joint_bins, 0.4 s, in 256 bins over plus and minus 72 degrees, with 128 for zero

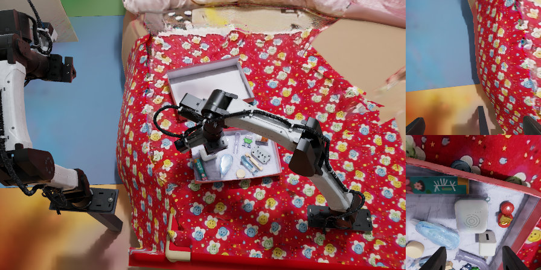R joints 67 133 129 -83 0 -48, 179 14 97, 2 4 -100, 90 42 4, 54. L joints 13 78 98 -83 6 12, 279 459 295, 45 0 -89, 0 -100 0, 94. Camera -249 13 1023, 45 3 -89, 7 -100 1

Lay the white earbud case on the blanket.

129 125 114 140 128 127 146 128 128 128 128 128 128 255
